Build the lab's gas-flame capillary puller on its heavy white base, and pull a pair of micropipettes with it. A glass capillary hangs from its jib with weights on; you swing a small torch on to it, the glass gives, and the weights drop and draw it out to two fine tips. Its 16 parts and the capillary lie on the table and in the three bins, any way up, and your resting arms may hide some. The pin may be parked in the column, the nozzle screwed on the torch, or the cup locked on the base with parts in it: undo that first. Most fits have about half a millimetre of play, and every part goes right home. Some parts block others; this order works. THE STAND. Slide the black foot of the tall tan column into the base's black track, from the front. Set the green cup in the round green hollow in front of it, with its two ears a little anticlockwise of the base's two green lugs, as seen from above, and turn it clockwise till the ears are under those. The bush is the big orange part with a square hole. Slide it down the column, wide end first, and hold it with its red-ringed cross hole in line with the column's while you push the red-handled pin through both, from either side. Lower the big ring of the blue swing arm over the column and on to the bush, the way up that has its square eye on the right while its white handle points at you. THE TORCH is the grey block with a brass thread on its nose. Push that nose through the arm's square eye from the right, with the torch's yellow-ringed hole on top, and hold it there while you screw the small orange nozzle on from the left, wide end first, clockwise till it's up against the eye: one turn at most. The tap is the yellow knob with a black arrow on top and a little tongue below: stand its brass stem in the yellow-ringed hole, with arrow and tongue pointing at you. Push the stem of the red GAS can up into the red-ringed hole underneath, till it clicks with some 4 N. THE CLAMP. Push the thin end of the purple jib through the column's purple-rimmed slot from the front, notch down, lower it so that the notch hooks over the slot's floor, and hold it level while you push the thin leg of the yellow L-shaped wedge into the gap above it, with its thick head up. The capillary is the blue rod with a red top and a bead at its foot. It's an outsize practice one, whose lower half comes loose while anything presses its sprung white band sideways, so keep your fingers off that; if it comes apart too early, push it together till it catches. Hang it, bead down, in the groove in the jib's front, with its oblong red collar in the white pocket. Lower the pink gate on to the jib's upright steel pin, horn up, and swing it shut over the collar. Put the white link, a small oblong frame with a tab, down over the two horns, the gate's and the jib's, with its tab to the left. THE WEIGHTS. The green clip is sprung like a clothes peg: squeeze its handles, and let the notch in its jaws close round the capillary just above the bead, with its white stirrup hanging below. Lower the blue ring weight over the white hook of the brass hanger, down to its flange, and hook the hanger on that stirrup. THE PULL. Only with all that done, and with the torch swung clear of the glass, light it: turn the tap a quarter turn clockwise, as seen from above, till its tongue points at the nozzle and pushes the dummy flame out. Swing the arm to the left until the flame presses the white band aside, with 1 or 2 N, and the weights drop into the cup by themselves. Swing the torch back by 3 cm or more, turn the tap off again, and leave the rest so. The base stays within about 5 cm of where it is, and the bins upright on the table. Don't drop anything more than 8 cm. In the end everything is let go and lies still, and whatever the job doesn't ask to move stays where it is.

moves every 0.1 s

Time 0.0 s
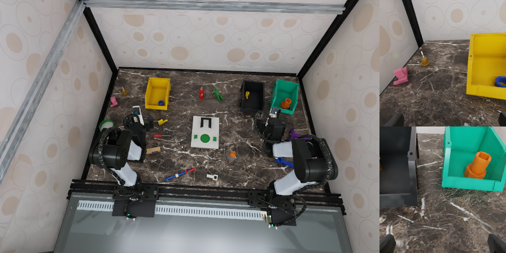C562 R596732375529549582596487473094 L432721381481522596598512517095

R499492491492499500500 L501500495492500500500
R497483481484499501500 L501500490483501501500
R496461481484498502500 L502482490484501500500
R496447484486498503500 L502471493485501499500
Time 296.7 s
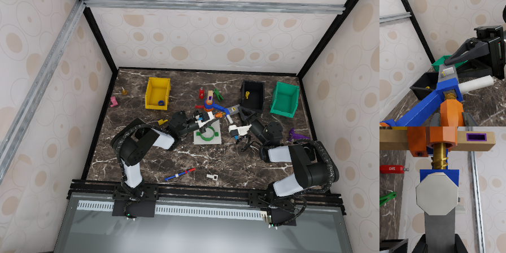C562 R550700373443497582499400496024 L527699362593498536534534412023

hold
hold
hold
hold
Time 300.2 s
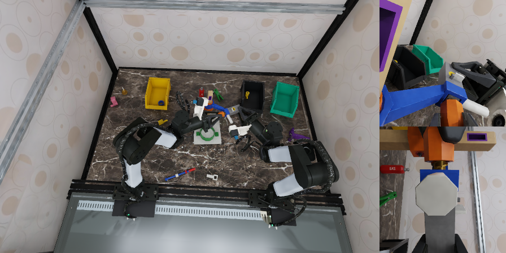C562 R550700373443497582499400496024 L530698364593500536531450419023

L500499499
hold
L500499499515500505500
L501499500530499512500
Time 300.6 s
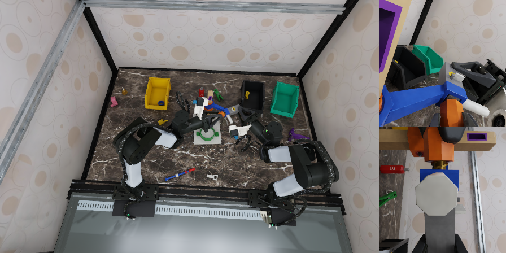C562 R550700373443497582499400496024 L530699364593500536532454417023

L501499499543499517500
L501499500550499520500
L501499500554499521500
L501499500555499522500
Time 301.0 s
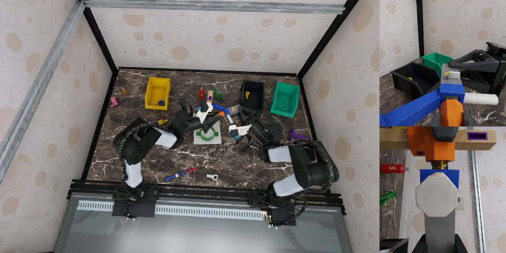C562 R550700373443497582499400496024 L530699364593499536536499407023

L501500500556499522500
L501500500556499522500
L501499500557499522500
L501499500557498522500
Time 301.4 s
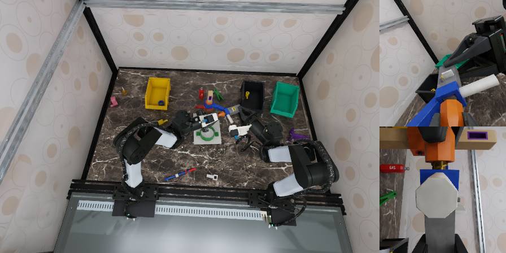C562 R550700373443497582499400496024 L530700364593499536531553421023

L501499500557498522500
L501499501557498522500
L501499501556498522500
L501499501556498522500
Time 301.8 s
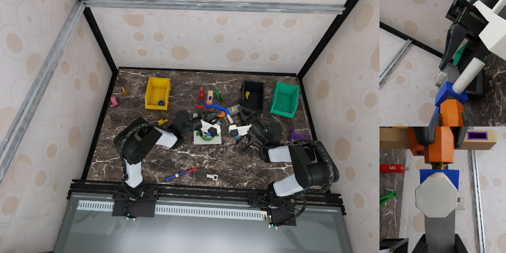C562 R550700373443497582499400496024 L530701364593499536516590460023

L501498501556498522500
L501498502556498522500
L501498502556498522500
L501498502556498521500
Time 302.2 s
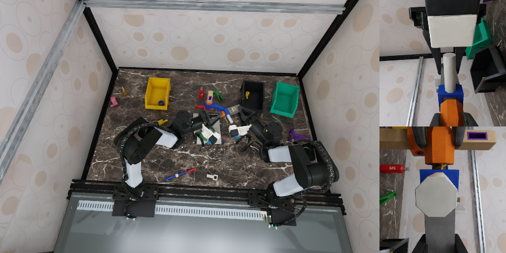C562 R550700373443497582500400496024 L530701365593499536496599511023

L500497502541498515500
L500497502526499509500
L500497502514499505500
L500497502508499502500
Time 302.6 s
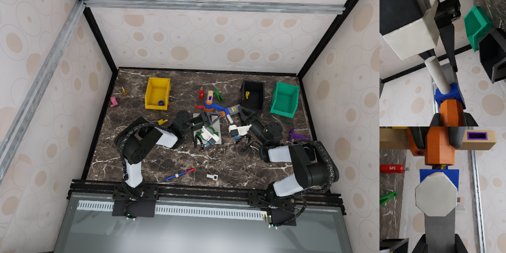C562 R550700373443497582500400496024 L530701365593499536487592536023

L500497502504500501500
L500497502
L500497501
L500497501
